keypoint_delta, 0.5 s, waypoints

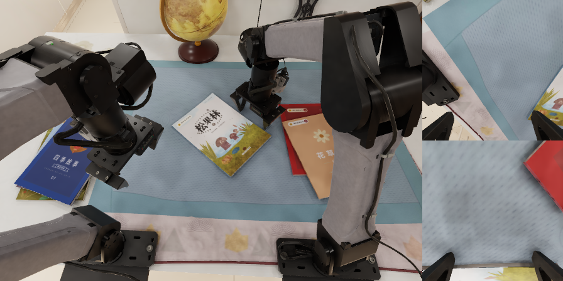R 112 533 401, 0 100 -1, 69 -1 -72, 91. L -161 417 200, 1 100 0, 47 -1 88, 91. Camera 545, -2 86 51, 100 2 0

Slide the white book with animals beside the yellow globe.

R487498485496500505503501499 L500500500502500504498500496
